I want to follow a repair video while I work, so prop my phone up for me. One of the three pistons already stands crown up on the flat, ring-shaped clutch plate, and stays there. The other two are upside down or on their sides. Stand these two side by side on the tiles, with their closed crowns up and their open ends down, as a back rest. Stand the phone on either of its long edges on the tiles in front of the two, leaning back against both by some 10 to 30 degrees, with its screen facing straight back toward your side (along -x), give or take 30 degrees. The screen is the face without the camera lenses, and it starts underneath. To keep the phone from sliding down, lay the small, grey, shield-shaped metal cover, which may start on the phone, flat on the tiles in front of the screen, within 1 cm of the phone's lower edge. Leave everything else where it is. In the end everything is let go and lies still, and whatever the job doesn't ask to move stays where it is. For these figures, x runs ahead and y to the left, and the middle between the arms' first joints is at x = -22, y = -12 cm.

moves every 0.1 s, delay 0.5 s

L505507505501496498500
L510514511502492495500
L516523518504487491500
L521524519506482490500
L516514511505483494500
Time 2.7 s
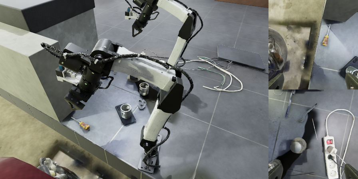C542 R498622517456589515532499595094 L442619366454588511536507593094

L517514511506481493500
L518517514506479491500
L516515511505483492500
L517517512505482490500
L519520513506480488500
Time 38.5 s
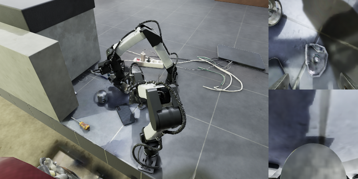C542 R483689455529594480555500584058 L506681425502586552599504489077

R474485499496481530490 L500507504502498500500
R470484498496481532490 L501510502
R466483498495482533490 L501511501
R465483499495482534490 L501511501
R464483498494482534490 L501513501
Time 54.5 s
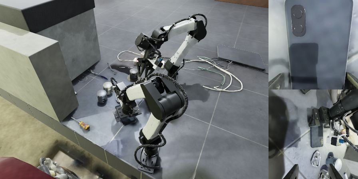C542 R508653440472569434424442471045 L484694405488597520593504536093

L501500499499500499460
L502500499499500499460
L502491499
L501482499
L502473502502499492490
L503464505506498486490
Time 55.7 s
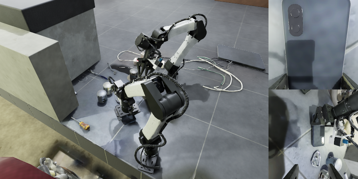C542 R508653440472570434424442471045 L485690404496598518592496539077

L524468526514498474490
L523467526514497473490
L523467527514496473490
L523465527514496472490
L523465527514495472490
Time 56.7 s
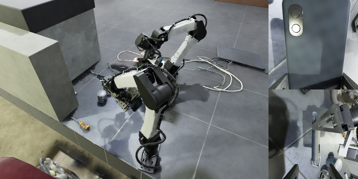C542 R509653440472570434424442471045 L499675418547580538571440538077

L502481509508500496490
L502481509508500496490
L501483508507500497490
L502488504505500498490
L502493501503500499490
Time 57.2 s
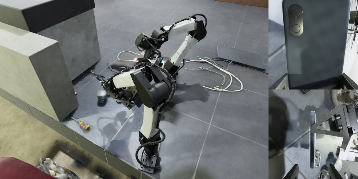C542 R509653440472570434424442471045 L503671422558568544557427538077

L501496499
L501497499
L501498499
L501498499
hold
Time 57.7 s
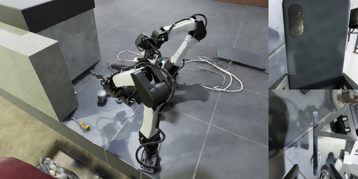C542 R509653440472570434424442471045 L503668424560564548555423534077

hold
L500502499
L500502499
hold
hold
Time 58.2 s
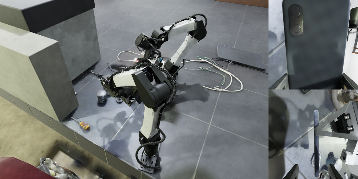C542 R509653440472570434424442471045 L504666424561563549555423532077

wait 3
R496505494500500500492
R492509489501500500491
R488513483500500500495
R483512482
R481508483499503504500
R481504486498504505500
R482501487498504506500
R484500489498504505500
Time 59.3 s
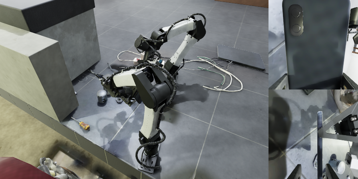C542 R509656438476571434423445468037 L504666424561563549555423532077

R486500490498504505500
R487501491498504504500
R487501491498504504500
R487501491498503504500
R487499492498503504500
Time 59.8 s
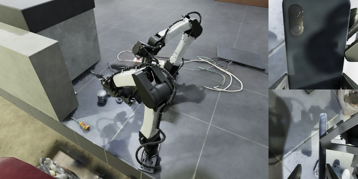C542 R507662433478572434423446467036 L504666424561563549555423532077

R489497494498503504500
R490495495498503504500
R491495496499503504500
R491495497499503504500
R491495497499503504500
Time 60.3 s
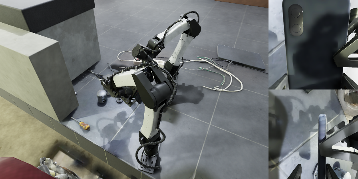C542 R506664431477572435423446467036 L504667424561563548554423533077

R492496498499503503500
R495497498
R497498499
hold
hold
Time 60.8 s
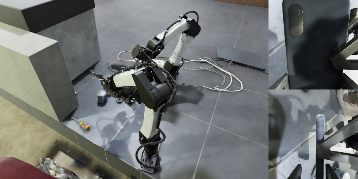C542 R504664430476572435424444468036 L504667424561563548554423533077

hold
hold
R501500500500499500464
R501500500500499500464
R501500500500499500487
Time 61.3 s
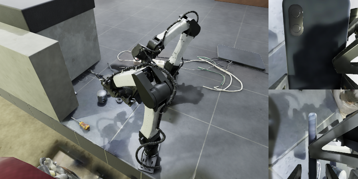C542 R503663430472571435424442470036 L504667424561563548555423533077

R500500500499499500491
R500500500499499500491
R500500500499499500491
hold
hold
hold
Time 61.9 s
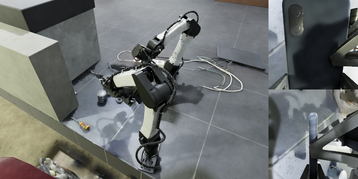C542 R503664430473571435424442470010 L504667424561563548554423533077

R501500498
R501500498
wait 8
L499499501500500500518
L499499501500500500518
L499499501501501500516
R498496502
R497494502501502503491
R497495502501502503491
R497495502501502502491 L494494496
R496495503501502502491 L488488491499499499500
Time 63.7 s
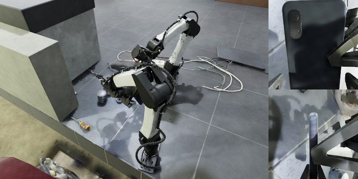C542 R504665429475570434423444469010 L504667424561563548555423533093

R489494505502505498491 L481483480496498505500
R482493507502508494491 L479482470492496510500
R482493506502508494491 L487489470490497509500
R477497509502511489491 L491493461489497513500
R478502511503513484491 L491499454488497515500
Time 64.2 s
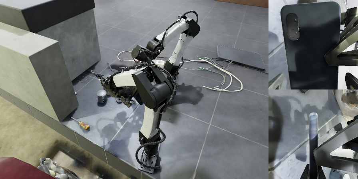C542 R504665429476571434423444469010 L503666424560563549556423530093

R480502510503513483491 L491502456488496514500
R479501510503514482491 L493506452487496515500
R480502511503514481491 L496512448485496515500
R483503511503513482491 L498514452486497512500
R481504513503515480491 L500515453485497511500
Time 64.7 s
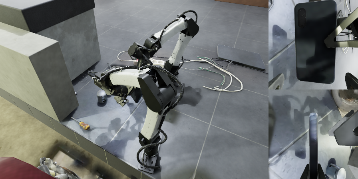C542 R498662430473572436420447473010 L495659417549571551564431534093

R480504514504516478491 L500516454486497511500
R474504515504518475491 L502515463487497507500
R473505517505519474491 L505513474489499503500
R476507518505519473491 L506512483491500499500
R480508518505519472491 L506512486492500498500
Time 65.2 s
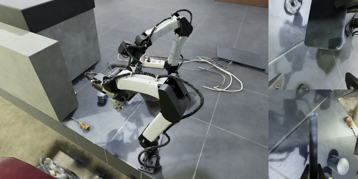C542 R488660433476577442410460484010 L489657404528582549575449543093

R482509519505520471491 L506511487493499497500
R484510519505520470491 L506511488493499497500
R494511515504515475491 L505509490494499497500
R498514514504514476491 L503506493496499498500
R502516513504513476491 L502503496
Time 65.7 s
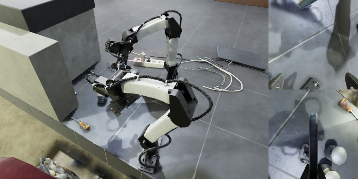C542 R473658437481583448402479501010 L487658397518587545579460547093

R498515512504512477491 L501502498
R501516512504511480491
R507518511504509482491
R512520509503507484491
R511520507503506485491
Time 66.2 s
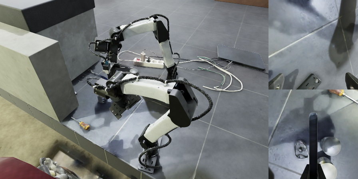C542 R463657441489587452402497518010 L489660394520590540578461549093

R509521507502506486491
R508523507502506486491
R508523507502506486491
R508520507502505487491
R508518506502505488491
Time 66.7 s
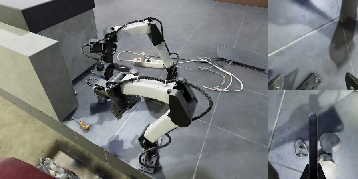C542 R460659442494589455404507526010 L489661393520590539577461550093

R509515506502504489491
R509513506502504490491
R509513506502503490491
R509513506502503490491
R509512505502503491491
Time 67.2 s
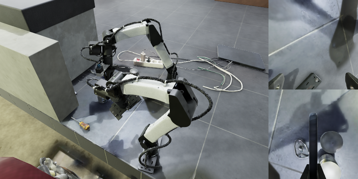C542 R459662443497589455405511529010 L489661393520590539577461550093

R507507504501502493491
R505502502501501496491
R503499500
hold
hold
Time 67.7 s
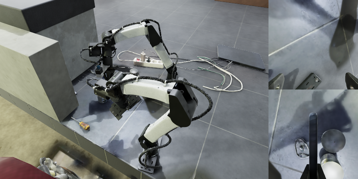C542 R460664443500590456406515531010 L489661393520590539577461550093

hold
hold
hold
hold
hold
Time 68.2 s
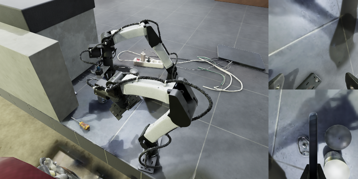C542 R462665444503590457408519533010 L489661393520590539577461550093

R495511499499501498491
R491520499498502495491
R491521499497502495491
R493521500497502496491
R495515500496502498491
R495512499496501500491
R496510497496501501491
R498513496496501501491
R500514496496501500491
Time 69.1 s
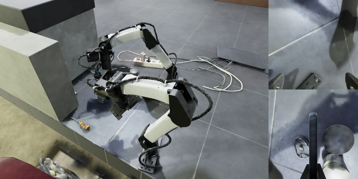C542 R460671444508590458409524534010 L489661393520590539577461550093

R500513496496501500491
R499508496496501501491
R499509495496500502491
R500510495496500501491
R500509495496500501491
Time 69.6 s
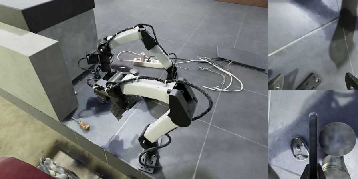C542 R460675445509590458410525535010 L489661393520590539577461550093

R499505495496500502491
R499504495496500502491
R500503495496500501491
R500501495496500501491
R500501495496500501491
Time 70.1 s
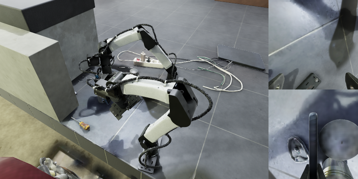C542 R460679445509590458410525535010 L489661393520590539577461550093

R500501496496500501491
R500501497497500501491
hold
hold
hold
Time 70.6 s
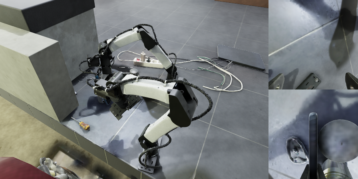C542 R460680445509590457410525535010 L489661393520590539577461550093

R501498502
R501498502
R501498502
R501498502
R500498502
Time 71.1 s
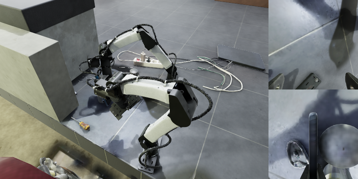C542 R460680443509588454410527534010 L489661393520590539577461550093

R500498502
R500498502
R500498502501500500514
R500498502501500500510
R500498501501500500507
R501498500
R501497499
R501497498
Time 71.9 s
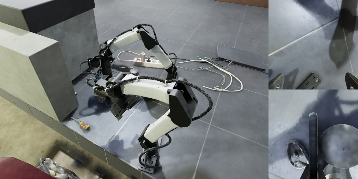C542 R460680443508588454410526534011 L489661393520590539577461550093

R501497498
R497498499
R493499500
R490500500
R490504501
R494510502
R496515503500500496500
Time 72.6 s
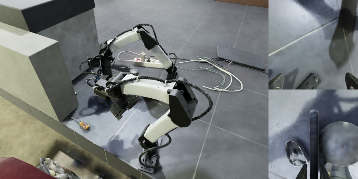C542 R460681444508589455410525534019 L489661393520590539577461550093

R498518503500500495500
R498519503500500495500
R499515503500500495500
R500511502500500495500
R497501503501500499500
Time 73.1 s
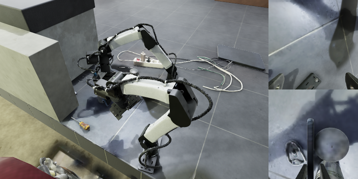C542 R457675444504589455409522534019 L489661393520590539577461550093

R494493504503500503500
R498477503505500510500
R502460501508500517500
R503464500506500515500
R498478497504500511500
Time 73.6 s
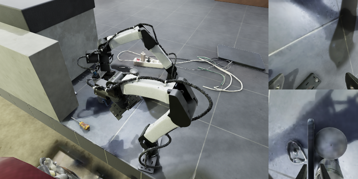C542 R456674444504589455409522535019 L489661393520590539577461550093

R493501497502501505500
R492517499
R492518499
R491516498
R491514497
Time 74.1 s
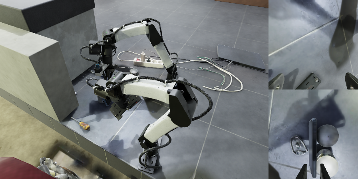C542 R458661446492591459407508535019 L489661393520590539577461550093

R493512497
R497512498
R499509499
R500504500
hold
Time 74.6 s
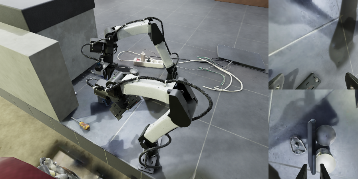C542 R458660446489591461407505536019 L489661393520590539577461550093

hold
hold
hold
hold
hold
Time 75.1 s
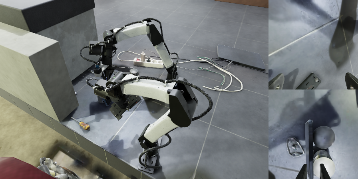C542 R456663445490592461407505536019 L489661393520590539577461550093

hold
hold
hold
hold
hold
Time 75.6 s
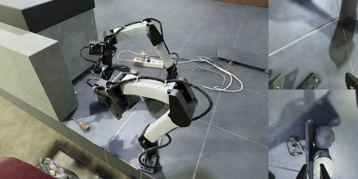C542 R456663445490592461407505536019 L489661393520590539577461550093

hold
hold
hold
hold
hold
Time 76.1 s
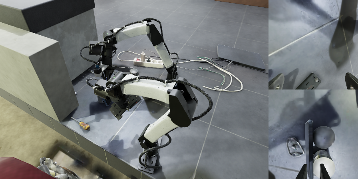C542 R456663445490592461407505536019 L489661393520590539577461550093

hold
hold
hold
hold
hold
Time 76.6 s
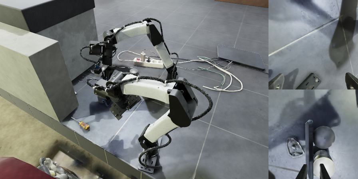C542 R456663445490592461407505536019 L489661393520590539577461550093

done
